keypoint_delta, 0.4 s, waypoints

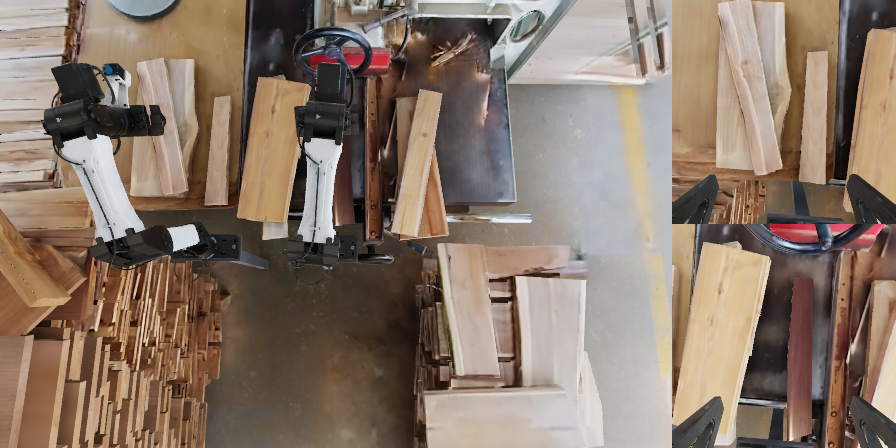R -22 791 393, -4 90 44, 100 2 7, 95. L -463 784 387, -3 90 44, 100 1 5, 95. Camera 1087, 0 98 17, 100 0 0

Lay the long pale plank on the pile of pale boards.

R352564522494481525494482533 L387523463465498528470482494
